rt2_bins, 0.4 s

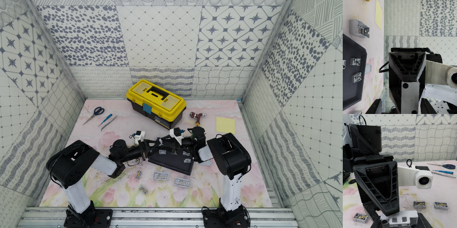R 305 -17 148, -1 100 0, 100 1 -2, 36. L 293 6 140, 34 -94 -3, 4 -2 100, 44. Camera -109 -63 886, 63 0 -77, 0 -100 0

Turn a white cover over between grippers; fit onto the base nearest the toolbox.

0 128 128 128 128 129 128 172 128 128 128 128 128 128 128
